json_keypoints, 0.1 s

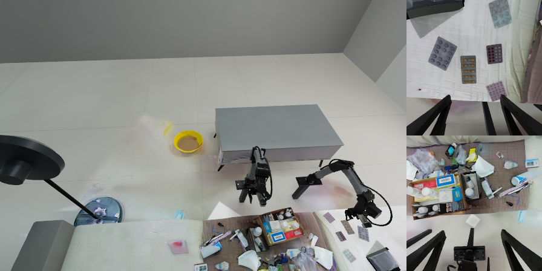R 272 -323 310, 47 0 -88, -2 -100 -1, 93. L 374 396 124, 28 1 -96, 7 -100 1, 82. Camera 758 -725 1601, -65 4 -76, 6 100 0
{"right": {"points": [215.8, -323.4, 415.7, 273.4, -266.5, 310.6, 271.6, -379.6, 309.3]}, "left": {"points": [340.9, 394.9, 239.7, 377.5, 345.1, 124.8, 370.4, 447.1, 123.9]}}

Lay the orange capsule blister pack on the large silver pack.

{"left": {"points": [359.5, 409.7, 208.9, 391.9, 360.4, 92.5, 383.8, 462.4, 92.0]}}
